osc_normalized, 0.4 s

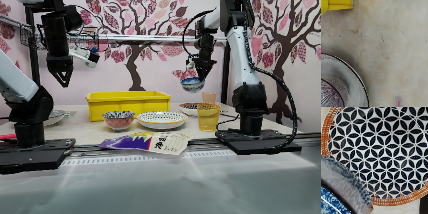R 374 -286 176, 1 10 -99, 40 -91 -9, 5. L 170 263 183, 40 2 -91, -89 -22 -40, 43. Camera -530 57 216, 97 -16 -18, -16 -99 0

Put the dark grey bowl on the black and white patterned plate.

[0.090, -0.201, -0.138, 0.024, 0.040, -0.045, 1.00, -0.064, -0.282, -0.043, -0.043, 0.032, -0.057, 0.05]
